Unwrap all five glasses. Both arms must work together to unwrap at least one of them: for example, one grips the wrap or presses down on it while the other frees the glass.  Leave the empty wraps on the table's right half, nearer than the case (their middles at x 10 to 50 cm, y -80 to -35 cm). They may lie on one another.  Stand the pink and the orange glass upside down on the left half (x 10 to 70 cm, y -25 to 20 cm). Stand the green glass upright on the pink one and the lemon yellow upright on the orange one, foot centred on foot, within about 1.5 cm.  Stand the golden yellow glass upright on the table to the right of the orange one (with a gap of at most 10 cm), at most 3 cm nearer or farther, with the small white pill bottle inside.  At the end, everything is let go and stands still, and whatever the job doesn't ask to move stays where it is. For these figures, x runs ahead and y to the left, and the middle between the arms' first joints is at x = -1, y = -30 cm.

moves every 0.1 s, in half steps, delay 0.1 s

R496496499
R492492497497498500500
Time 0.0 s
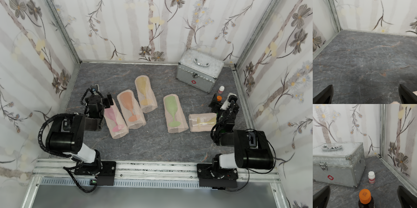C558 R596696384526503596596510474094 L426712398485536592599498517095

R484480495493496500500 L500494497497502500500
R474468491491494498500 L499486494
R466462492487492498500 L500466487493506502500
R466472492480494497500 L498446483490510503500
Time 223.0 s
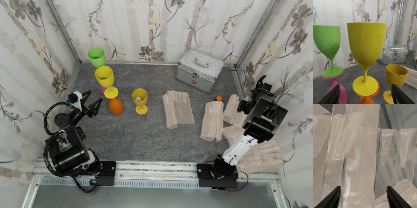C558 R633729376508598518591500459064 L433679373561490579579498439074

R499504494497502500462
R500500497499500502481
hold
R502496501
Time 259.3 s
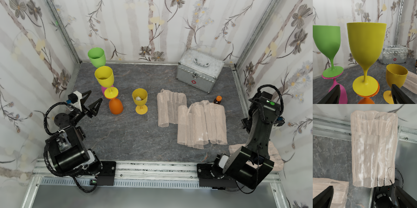C558 R618697326534593484512479403085 L433679373561489579579498439075

R498574506486502505500
R500572507486502505500
R498570509489500504500
R498568506490500503500
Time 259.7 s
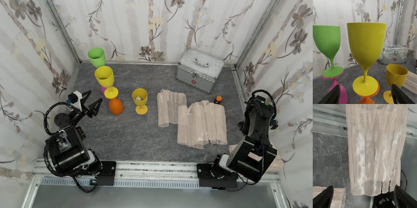C558 R619708327530592476511472405085 L433679373561489579579498439075

R499566504490500503500
R502558501493500502500
R503550500
R505540494
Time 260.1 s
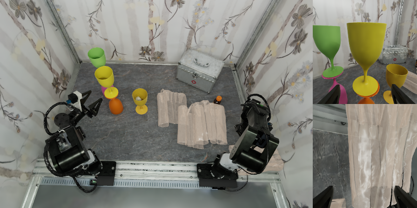C558 R619718327528591471511467406085 L433679373561489579579498439075

R504536491
R507536488
R506538485
R506538485
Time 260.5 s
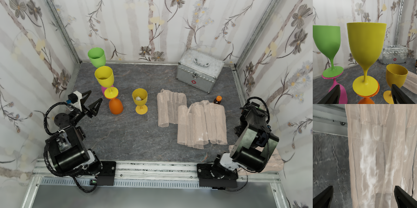C558 R620723326529592472510468406085 L433679373561489579579498439075

R506538485
R506536489
R504534491
R502526494
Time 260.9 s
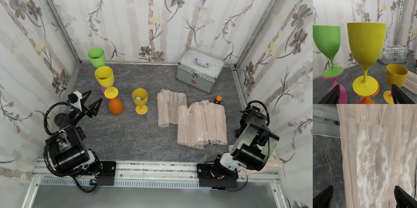C558 R622728324529591471510467406085 L433679373561489579579498439075

R501520496
R499512494
R496508489
R495506484498496503485
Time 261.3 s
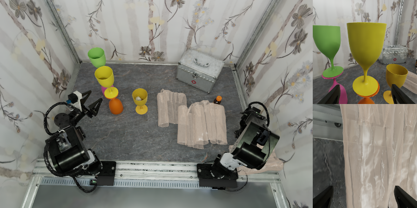C558 R623729325530591472510468406085 L433679373561489579579498439075

R493502480495496504486
R493498477498496503480
R493494477498496503487
R493494477498498503468
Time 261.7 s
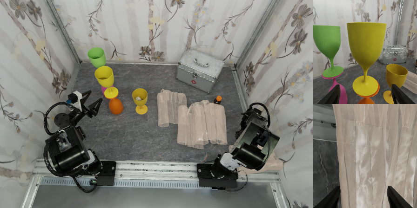C558 R623729323530591472510468406062 L433679373561489579579498439075

R488494479496496505475
R487496478494498505460
R484500478492498507462
R484498481495498506460
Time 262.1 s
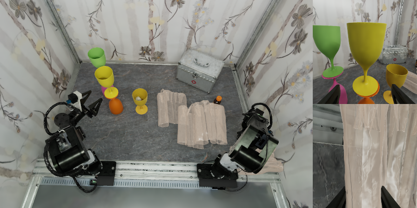C558 R624728322531591473510469405046 L433679373561489579579498439075

R485498484495498506460
R482486487495496506490
R479474492498494506490
R474448498501494506490
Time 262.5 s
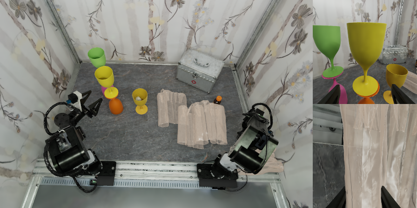C558 R624727322531591473509469405045 L433679373561489579579498439075

R472430504504492505490
R469414511508492506490
R464410511508492506490
R461412508508492509490
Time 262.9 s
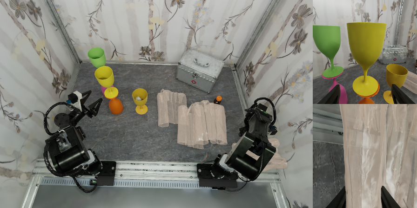C558 R624718324533591477511472405045 L433679373561489579579498439075

R458416509507492510490
R460436503504494511490
R464452498503496510490
R469478491500498510490
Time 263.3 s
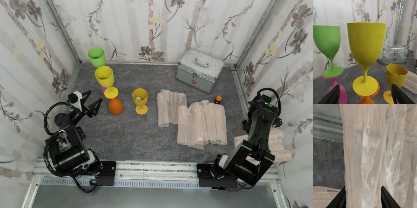C558 R621702328535592484515478404045 L433679373561489579579498439075

R474490491498498509490
R479496494500498507490
R481496498501498506490
R484496501504498505490
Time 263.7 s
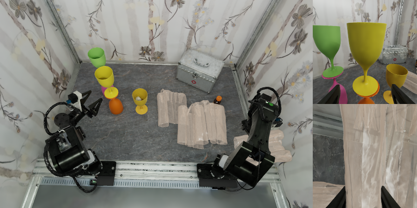C558 R620701327533593483515477404045 L433679373561489579579498439075

R484496501504498505490
R487496500
R492498501
R496500502
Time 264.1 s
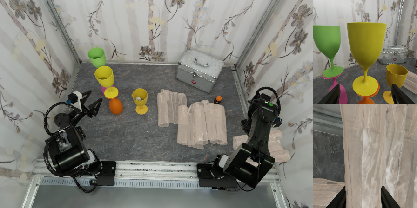C558 R618700327532593484516478404045 L433679373561489579579498439075

hold
hold
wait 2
R498494506501494498490
R496488509502490497490
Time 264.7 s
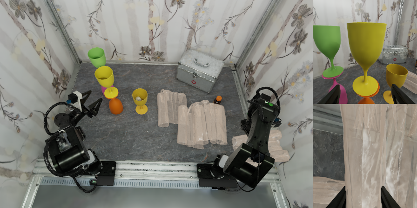C558 R618700327531594484517479404045 L433679373561489579579498439075

R487474520506476492490
R482462527508466489490
R477454530510458487490
R479452531508454486490
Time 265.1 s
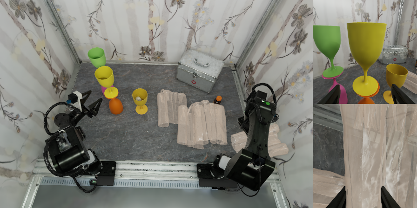C558 R615696331535593494528483405045 L433679373561489579579498439075

R477460527504454485490
R473468525502454487490
R467474520501452488490
R461478518501450488490
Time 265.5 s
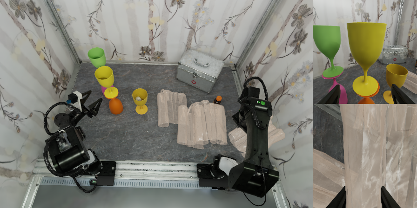C558 R608690336539592508550486414045 L433679373561489579579498439075

R456480519501448488490
R454482521501448488490
R456482522501450488490
R456480525503450490490
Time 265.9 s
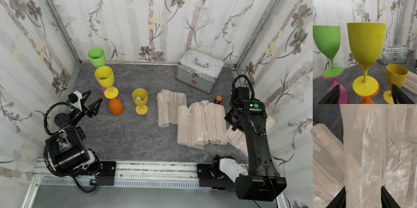C558 R600688339538591519569486429045 L433679373561489579579498439075

R455480523503450490490
R453480525504450491490
R452484521503450490490
R450488520502450491490
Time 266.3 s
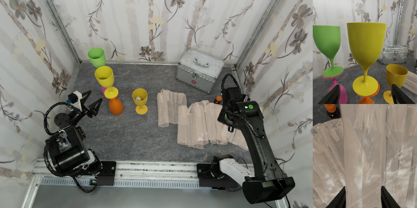C558 R590685343532590531587485454045 L433679373561489579579498439075

R447492517500450493490
R446494515500452493490
R439496514499450494490
R435498513499450494490
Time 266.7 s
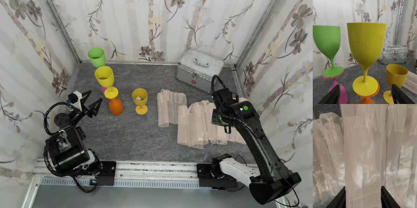C558 R580684344524589538596483479045 L433679373561489579579498439075

R432500514498448496490
R429502514495448496490
R427502517497448498490
R423500519498446499490
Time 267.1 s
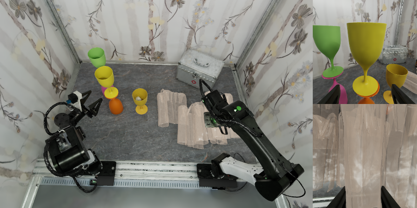C558 R570684343516590540598480506045 L433679373561489579579498439075

R427506517497450500490
R431510518496452499490
R445522516494462498490
R457530517495468496490
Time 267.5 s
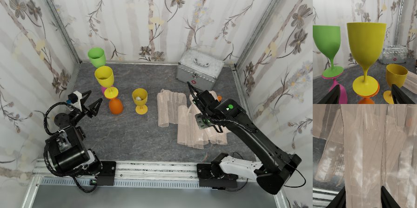C558 R561685344508591540594480528045 L433679373561489579579498439075

R468538516495476496490
R475548513492478494490
R479542512494484495490
R482532511495486496490
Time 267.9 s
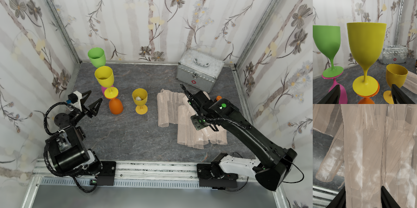C558 R557690345506593536589478541045 L433679373561489579579498439075

R486520509498490499490
R488516509500494500490
R492516507500494500527
R494516505500496500527
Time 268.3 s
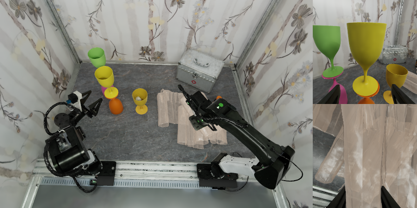C558 R556691346505593536587478544046 L433679373561489579579498439075

R494516505498496499524
R494514505
R494510505
R496508505
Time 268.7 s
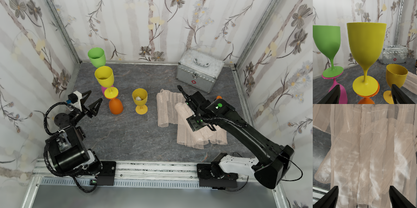C558 R555692346505593536587478544071 L433679373561489579579498439075

R499502502500498503500
R500498500
R500480493505504506500
R498464489510506510500
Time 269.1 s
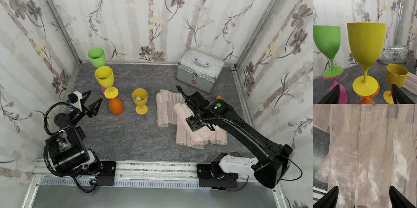C558 R554694346504594535586479546071 L433679373561489579579498439075

R499442482515510516500
R500424477520514520500
R504418481520520520523
R512422487518524519523
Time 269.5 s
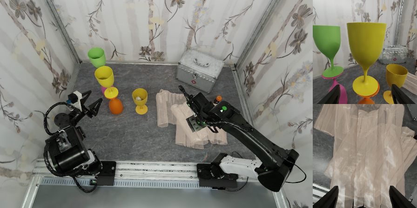C558 R553688344498592540588482545071 L433679373561489579579498439075

R522430501517534520512
R526432512517542520500
R530432520517548523500
R531430526517550523500
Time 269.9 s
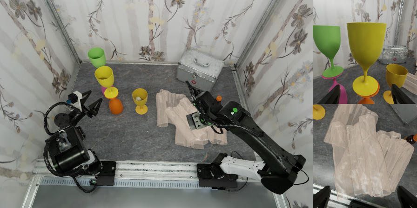C558 R553678343493588548593489535093 L433679373561489579579498439075

R532444524514544518500
R526456519512536514500
R522474511507526508500
R517482508505518504500
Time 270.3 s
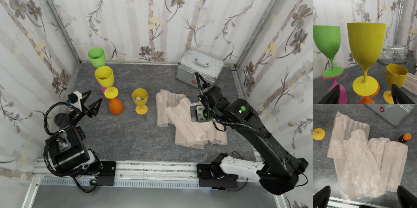C558 R555670347493583555599498515093 L433679373561489579579498439075

R516484505504514501500
R515486504504510501500
R515486504504510501500
R515486504504510501500
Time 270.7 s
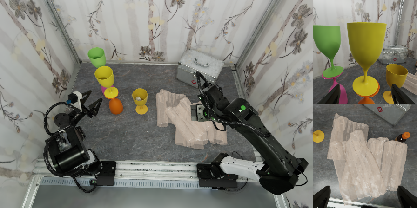C558 R555670347494583555599499512093 L433679373561489579579498439075

R512486504504508501500
R509490502
R504496501
hold
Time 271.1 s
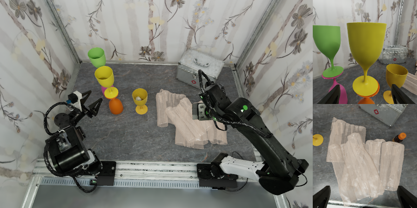C558 R557668348496582557600499509093 L433679373561489579579498439075

hold
hold
hold
hold
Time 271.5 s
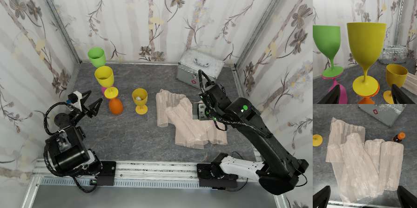C558 R557668348496582557600499508093 L433679373561489579579498439075

hold
hold
hold
hold
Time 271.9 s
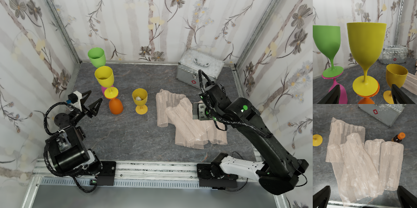C558 R557668348496582557600499508093 L433679373561489579579498439075

hold
hold
hold
hold
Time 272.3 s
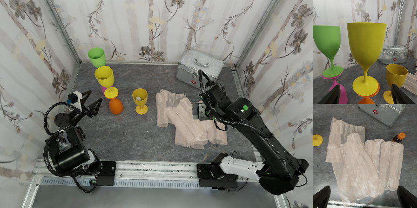C558 R557668348496582557600499508093 L433679373561489579579498439075

done
